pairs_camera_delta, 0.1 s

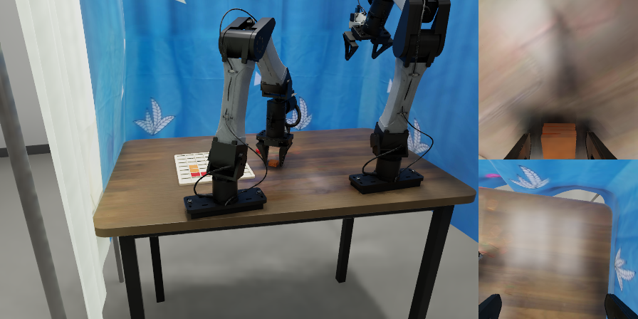R 383 -326 1178, -10 64 76, 96 -12 23, 92. L 108 6 1177, -1 93 38, 91 16 -37, 50. Camera 482, 0 -92 -39

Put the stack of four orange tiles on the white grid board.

R: position x=+0 y=+0 z=+0 | L: position x=-1 y=+5 z=+1 rotation rx=-0.2 ry=-0.2 rz=+0.3 grip=-3
